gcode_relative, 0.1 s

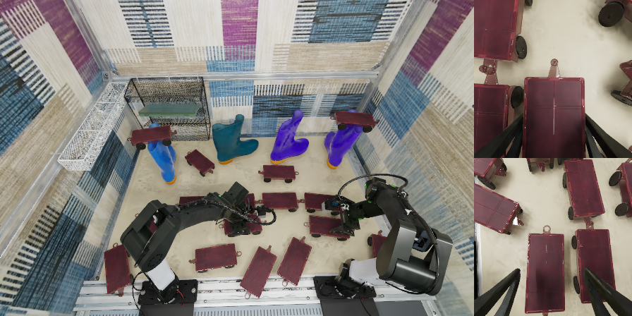R 214 -300 95, 14 54 -83, 99 -15 7, 92. L 226 23 41, 5 -45 -89, -100 -9 -1, 75. Camera -114 57 879, 63 0 -78, -2 -100 -2

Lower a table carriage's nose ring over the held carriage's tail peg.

T1 G91 G1 X0.0 Y0.0 Z0.0 A0.0 B0.4 C-0.1 S92.6
T2 G91 G1 X0.1 Y-0.5 Z-0.1 A0.0 B0.0 C0.0 S63.8
